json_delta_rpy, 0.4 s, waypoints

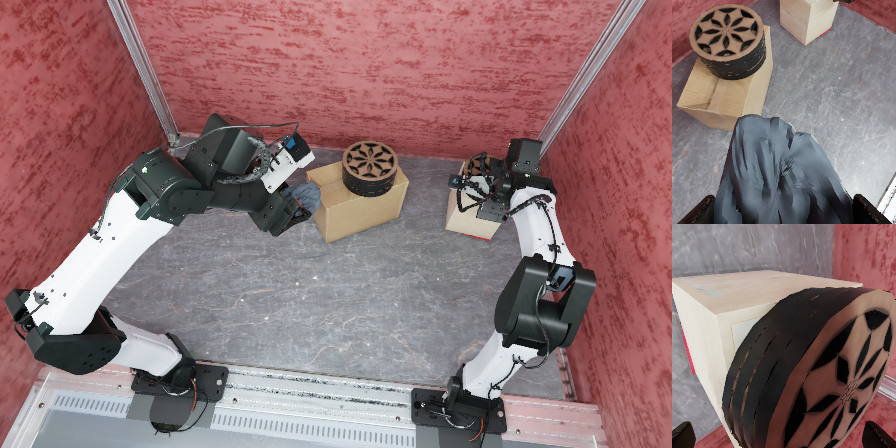R 470 -371 188, 63 -9 -77, 77 -11 63, 95. L 244 70 371, 46 -55 -69, -76 -65 1, 74. Camera -159 -31 904, 56 3 -83, 10 -99 3

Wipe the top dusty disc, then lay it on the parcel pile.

{"right": {"position": {"x": -22.1, "y": 4.6, "z": -31.9}, "rotation": {"roll": 0.9, "pitch": 4.3, "yaw": 0.0}, "grip": 1.00}, "left": {"position": {"x": -0.1, "y": 0.0, "z": 0.0}, "grip": 0.34}}
